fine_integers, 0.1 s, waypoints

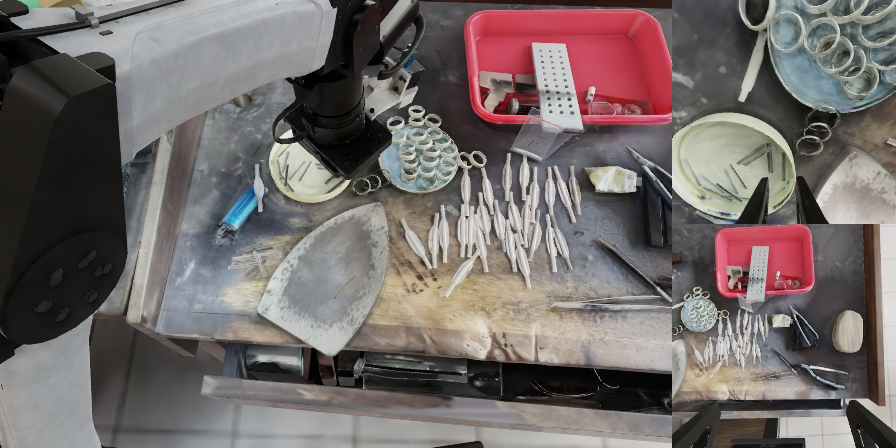R 271 -296 298, 46 0 -89, -1 -100 0, 95. L 361 35 42, 6 -3 -100, -69 -73 -2, 21. Camera 54 0 551, 41 6 -91, 8 -100 -4
27060,-29642,29818,-30519,192,-7429,9460,36074,3475,4211,29166,-11580,1021,2082

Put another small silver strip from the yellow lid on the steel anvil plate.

27058,-29636,29824,-30517,185,-7430,9460,36659,4175,4040,29015,-11688,1181,2082
